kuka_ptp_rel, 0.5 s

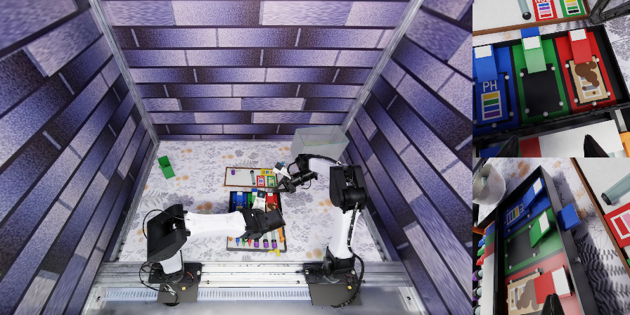R joints 6 121 81 -60 -56 -56, 337 -129 72, -18 81 -56, 77 -24 -59, 0. L joints -73 96 65 -37 -32 -54, 196 -24 110, 62 -15 -77, -24 -97 0, 56. Camera -143 68 886, 65 0 -76, 0 -100 0

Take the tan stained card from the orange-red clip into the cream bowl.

R: PTP_REL {A1 -0.04, A2 0.01, A3 0.23, A4 -0.01, A5 -0.23, A6 -0.07}
R: GRIP(0.2)
L: PTP_REL {A1 -0.70, A2 13.26, A3 11.35, A4 -1.82, A5 -1.43, A6 -5.42}
L: GRIP(56.1)
